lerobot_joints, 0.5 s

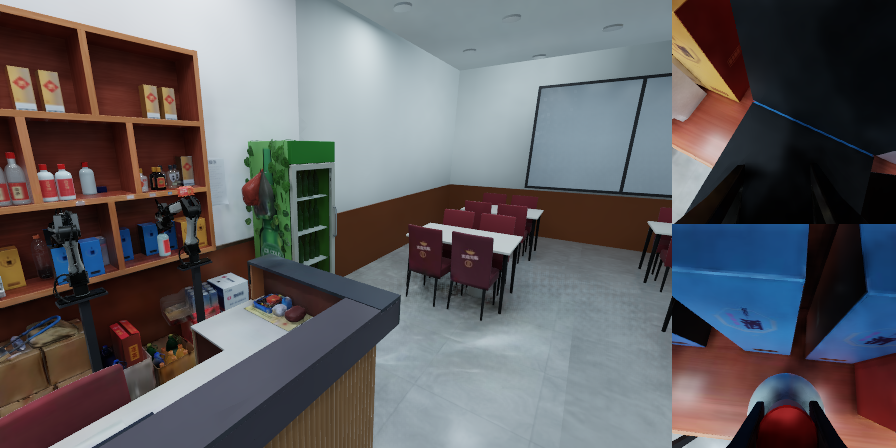R joints 5 78 59 -27 0 0, 382 -276 187, 70 6 -71, 8 -100 0, 33. L joints -12 74 63 -35 -26 -26, 362 307 223, 69 30 -66, 41 -91 1, 45. Camera -2008 660 786, 61 -76 -24, -78 -62 0
{"right_j1.pos": 5.2, "right_j2.pos": 77.6, "right_j3.pos": 58.5, "right_j4.pos": -26.7, "right_j5.pos": 0.2, "right_j6.pos": 0.4, "right_grip.pos": 35, "left_j1.pos": -12.5, "left_j2.pos": 74.4, "left_j3.pos": 62.8, "left_j4.pos": -35.4, "left_j5.pos": -26.3, "left_j6.pos": -26.5, "left_grip.pos": 48}

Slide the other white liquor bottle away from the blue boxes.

{"right_j1.pos": 12.9, "right_j2.pos": 72.3, "right_j3.pos": 58.2, "right_j4.pos": -22.7, "right_j5.pos": 0.3, "right_j6.pos": 0.5, "right_grip.pos": 0, "left_j1.pos": -4.5, "left_j2.pos": 59.5, "left_j3.pos": 57.3, "left_j4.pos": -36.9, "left_j5.pos": -9.8, "left_j6.pos": -9.4, "left_grip.pos": 49}
